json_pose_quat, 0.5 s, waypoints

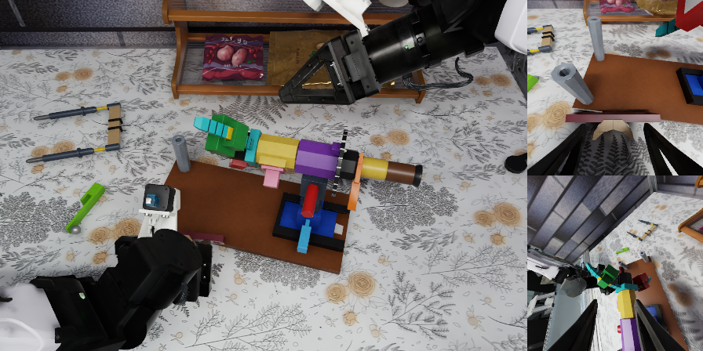R 334 -45 258, -1 87 -49, 77 -31 -56, 50. L 250 115 37, 78 -14 -61, -15 -99 5, 78. Camera -30 4 590, 59 -2 -81, -2 -100 1
{"right": {"position": [0.334, -0.045, 0.258], "rotation": [0.459, -0.781, -0.367, -0.211], "gripper": 0.050}, "left": {"position": [0.250, 0.115, 0.037], "rotation": [0.053, 0.895, -0.055, 0.440], "gripper": 0.078}}

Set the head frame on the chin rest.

{"right": {"position": [0.334, -0.045, 0.257], "rotation": [0.460, -0.782, -0.367, -0.208], "gripper": 0.049}, "left": {"position": [0.252, 0.115, 0.022], "rotation": [0.060, 0.898, -0.063, 0.431]}}
